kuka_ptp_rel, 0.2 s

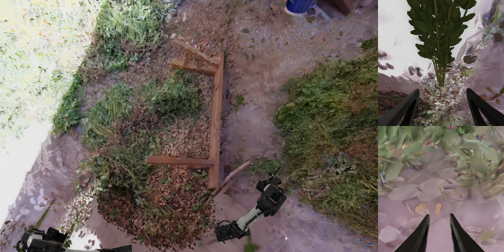R joints -55 124 56 -5 -2 -13, 226 -669 33, 20 -20 -96, -67 -74 2, 37. L joints 67 131 80 -41 8 -86, 175 706 59, 12 -8 -99, 46 89 -2, 85. Camera 70 -101 1520, 44 -8 -89, -18 -98 0

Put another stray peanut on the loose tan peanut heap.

R: PTP_REL {A1 0.07, A2 0.04, A3 -0.01, A4 0.09, A5 0.04, A6 0.06}
R: GRIP(37.8)
L: GRIP(84.6)
